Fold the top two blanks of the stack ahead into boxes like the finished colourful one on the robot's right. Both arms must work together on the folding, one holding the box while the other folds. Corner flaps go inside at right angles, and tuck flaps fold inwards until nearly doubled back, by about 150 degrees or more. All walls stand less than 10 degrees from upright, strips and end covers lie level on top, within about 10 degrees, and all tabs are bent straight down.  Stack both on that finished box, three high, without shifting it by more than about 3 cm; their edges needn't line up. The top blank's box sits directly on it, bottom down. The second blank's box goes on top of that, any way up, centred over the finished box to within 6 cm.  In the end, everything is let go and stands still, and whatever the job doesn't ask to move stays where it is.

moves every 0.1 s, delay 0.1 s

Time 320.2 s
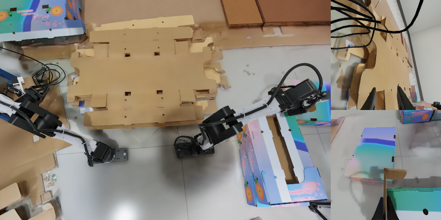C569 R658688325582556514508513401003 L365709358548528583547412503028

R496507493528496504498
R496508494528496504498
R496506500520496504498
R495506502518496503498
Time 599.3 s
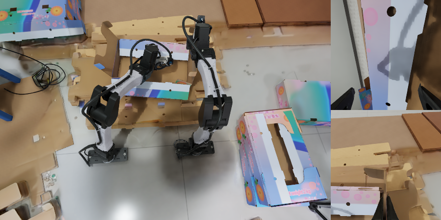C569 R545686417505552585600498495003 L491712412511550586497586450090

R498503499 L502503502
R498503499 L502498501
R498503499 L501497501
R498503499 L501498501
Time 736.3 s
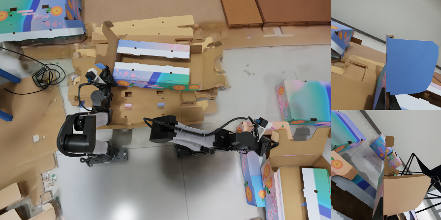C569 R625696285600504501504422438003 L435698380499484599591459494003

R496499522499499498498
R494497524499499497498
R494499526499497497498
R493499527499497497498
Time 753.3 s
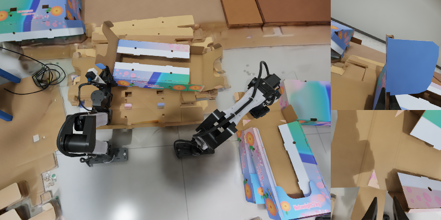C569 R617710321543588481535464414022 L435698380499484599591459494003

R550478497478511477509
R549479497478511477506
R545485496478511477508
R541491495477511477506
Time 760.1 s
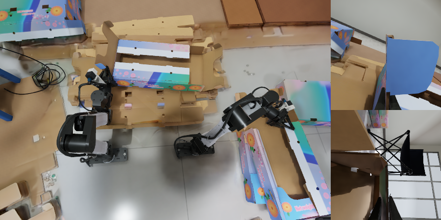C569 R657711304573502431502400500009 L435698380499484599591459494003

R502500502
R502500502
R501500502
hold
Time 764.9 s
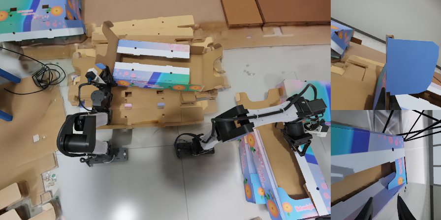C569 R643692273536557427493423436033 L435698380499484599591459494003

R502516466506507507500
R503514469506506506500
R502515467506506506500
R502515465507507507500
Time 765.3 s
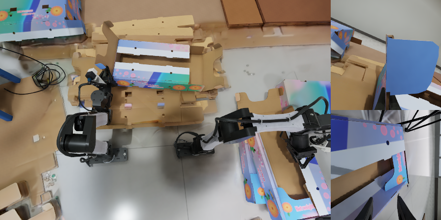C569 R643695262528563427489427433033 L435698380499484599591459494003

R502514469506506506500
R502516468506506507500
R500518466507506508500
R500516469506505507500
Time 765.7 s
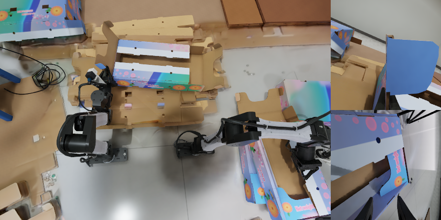C569 R644697251520568429484431430033 L435698380499484599591459494003

R500520469505504507500
R501522472505503506500
R502523472504502506500
R502518481503501505500
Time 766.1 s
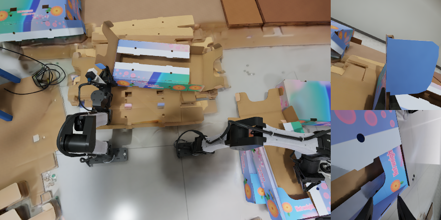C569 R644701241513571431481434428033 L435698380499484599591459494003

R502517486503499505500
R503516487502499503500
R503517485502499503500
R500520487502499505500
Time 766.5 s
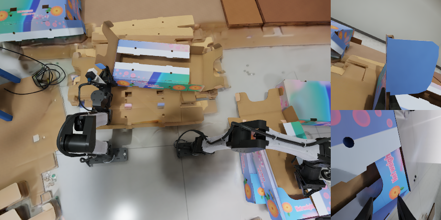C569 R645703237513572432479435427033 L435698380499484599591459494003

R498522489502499507500
R498523491502498507500
R497524491502499507500
R496525491502499507500
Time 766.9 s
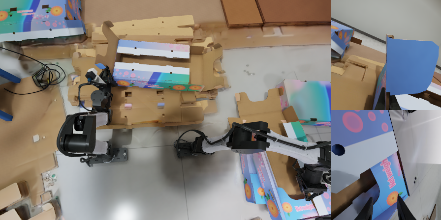C569 R647704234514572432479435427033 L435698380499484599591459494003

R495525491502499507500
R495524494502499508500
R494522496502499508500
R495520497502499507500
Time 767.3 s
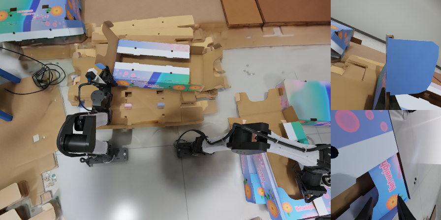C569 R647705232514572431479434427033 L435698380499484599591459494003

R495519497502499507500
R495519497502499507500
R495519497502500506500
R496516498502500505500
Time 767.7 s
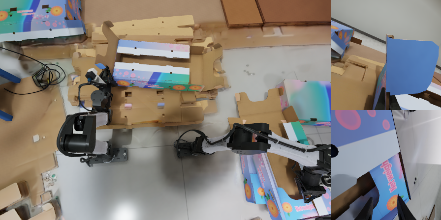C569 R646707232512572432481434427033 L435698380499484599591459494003

R498510499502500503500
R499503500
hold
hold
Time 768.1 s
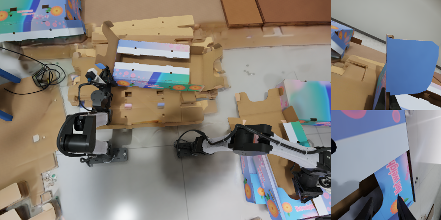C569 R646710231510574433483435426033 L435698380499484599591459494003

hold
R499497498498499502516
R499494497496498503516
R499491495495497503524
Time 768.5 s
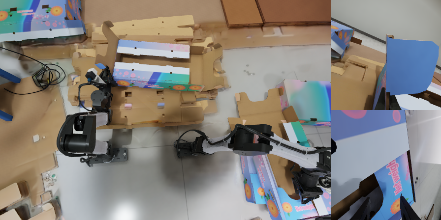C569 R646710231510574433484435426045 L435698380499484599591459494003

R498489493494496504516
R499487493493496503524
R499485492492496503517
R498490489493498502508
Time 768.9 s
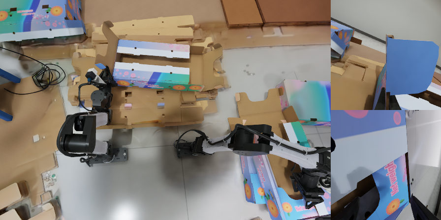C569 R646709230510572431490432427077 L435698380499484599591459494003

R498496487495499501500
R498501485496500500500
R499504485
R499506485
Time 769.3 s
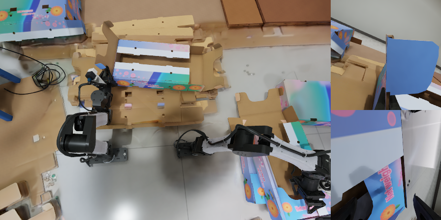C569 R646710226511569429491429430081 L435698380499484599591459494003

R500508486
R501511486
R502513487
R501509489
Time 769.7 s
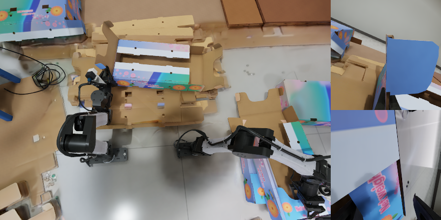C569 R646712221511568427491428431081 L435698380499484599591459494003

R500503491
R501497496
R502493499
R504491501
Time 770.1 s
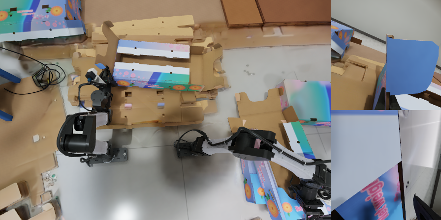C569 R646714218510568428492428431081 L435698380499484599591459494003

R503488501
R504486501
R506483501
R506482501499499497500
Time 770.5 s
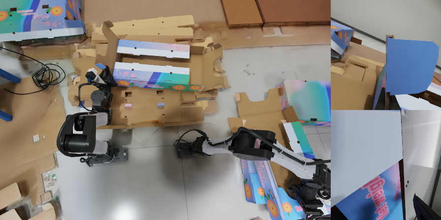C569 R645714219509569428493429430081 L435698380499484599591459494003

R506482501499499497500
R506483501499500497500
R506482500499500497500
R506483500499500497500
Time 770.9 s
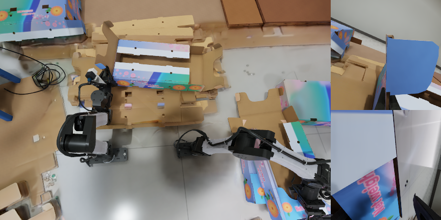C569 R645712219508569428494429430081 L435698380499484599591459494003

R506484500499500497500
R506486500499500496500
R506488500498500496500
R506486507498500496500
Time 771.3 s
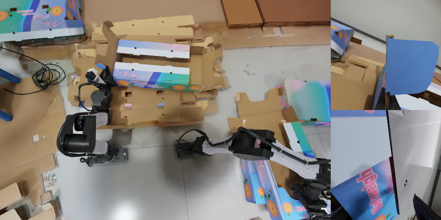C569 R645710219508570429494429430081 L435698380499484599591459494003

R505484514498500496500
R503478518498500496500
R502471522498500496500
R502464522497501494500
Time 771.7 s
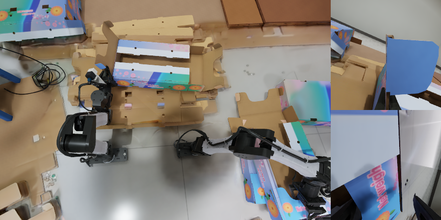C569 R644711222507571430497430429081 L435698380499484599591459494003

R503458520496502491500
R503462513495502491500
R502466507495502490500
R501470503496502491500
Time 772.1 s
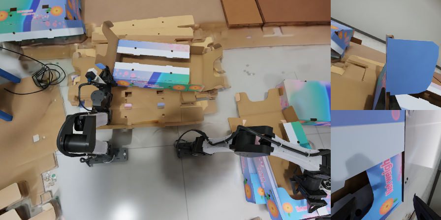C569 R645708228506571430498430428081 L435698380499484599591459494003

R500471502496502492500
R500472502496502492500
R501472502496501492500
R501475502497501493500
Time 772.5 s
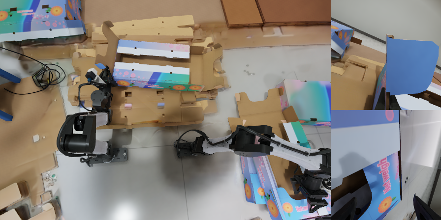C569 R645705228507570429495430429081 L435698380499484599591459494003

R500484501498500496500
R500495501
R500502501
R501504501
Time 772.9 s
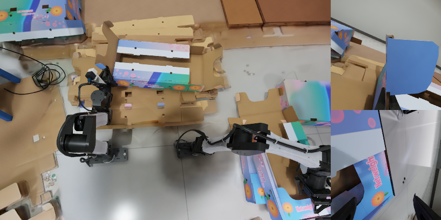C569 R645699228511568427491428431081 L435698380499484599591459494003

R500504500
R500504500
R500504500
R500504500
R500504500
R500504500
R500504500
R500504500
R502509497
R503515493
R504521489
R503525488
R502526485501500503500
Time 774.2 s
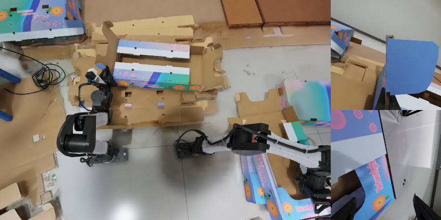C569 R647701227513567427490427432081 L435698380499484599591459494003

R501527483501500503500
R501527482502499504500
R501527482502499504500
R500520487502499504500
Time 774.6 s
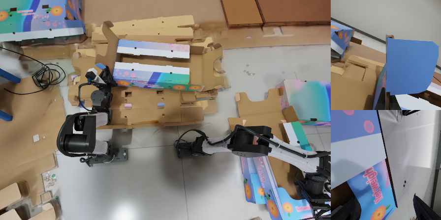C569 R647705223513566426489427433081 L435698380499484599591459494003

R500514492502499503500
R500508495502499503500
R499506494
R499502494
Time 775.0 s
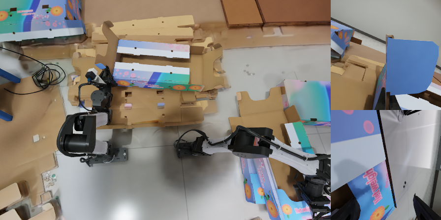C569 R648707221512567427491427432081 L435698380499484599591459494003

R500498494
R500496493
R501497492
R501498492
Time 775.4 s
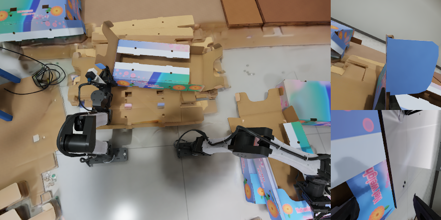C569 R647705221512568427492428431081 L435698380499484599591459494003

R501498492
R502499494
R502501494
R502507499
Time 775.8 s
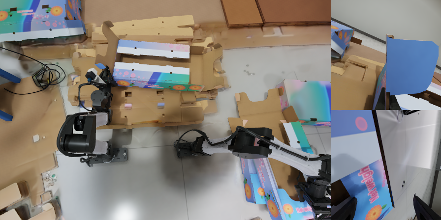C569 R647704221512567427492428432081 L435698380499484599591459494003

R502513504
R500508509
R498502512
R498494516
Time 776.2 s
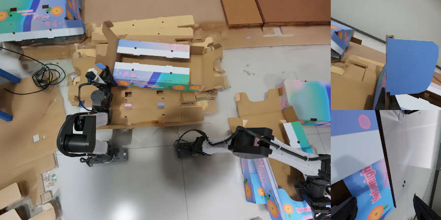C569 R647705222511568428493428431081 L435698380499484599591459494003

R498488516
R499481515499502497500
R499474514498502495500
R501476508497502493500
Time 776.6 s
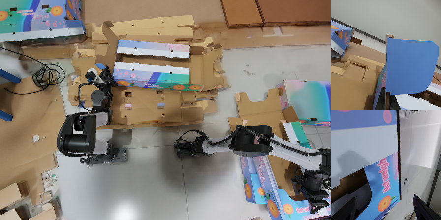C569 R645705228508570429497429430081 L435698380499484599591459494003

R501481503498502494500
R500483499498502494500
R500483499498502495500
R500485499498501495500
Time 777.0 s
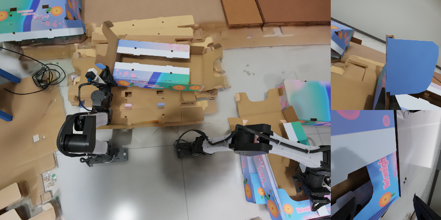C569 R646704229508570429496429430081 L435698380499484599591459494003

R500485499498501495500
R500487499498501496500
R501490499499501496500
R501494499
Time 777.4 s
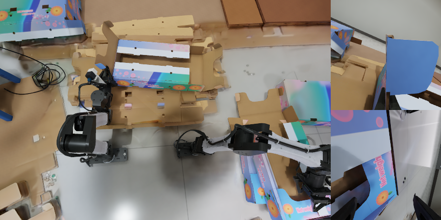C569 R645701229510568428493428431081 L435698380499484599591459494003

hold
hold
hold
R502507496498500500500
R503514492497500500500
